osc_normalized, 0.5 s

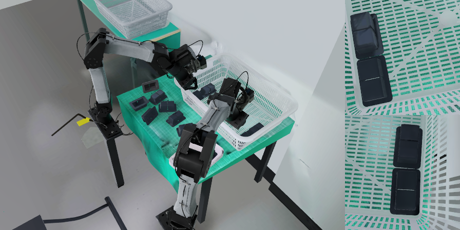R 400 -112 188, 60 7 -80, 15 -99 3, 50. L 378 162 178, 59 -6 -80, -15 -99 -3, 51. Camera -263 -656 1124, 37 56 -74, 84 -55 0

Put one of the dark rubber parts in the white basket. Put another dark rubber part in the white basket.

[-0.371, -0.025, 0.008, 0.015, -0.062, 0.044, -0.11, -0.354, -0.137, -0.087, -0.013, -0.026, -0.111, -0.12]
